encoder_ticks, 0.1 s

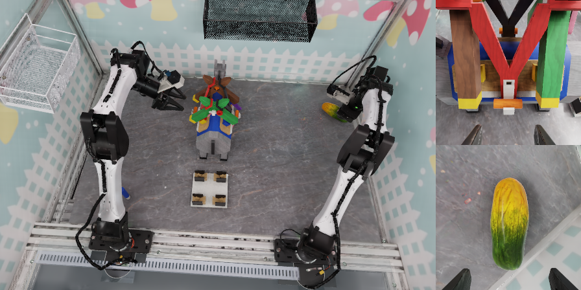R joints -22 139 132 -59 -7 -77, 534 -494 92, 41 -3 -91, 76 -55 35, 71. L joints -3 131 129 -88 58 90, 435 138 204, -4 -84 -54, -100 5 -1, 46. Camera -145 -12 944, 49 2 -87, 6 -100 1
1798,3634,3547,1380,1963,1177,71,2014,3535,3517,1052,2703,3075,46

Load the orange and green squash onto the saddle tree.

1799,3634,3542,1387,1975,1174,72,2014,3535,3517,1052,2703,3075,44
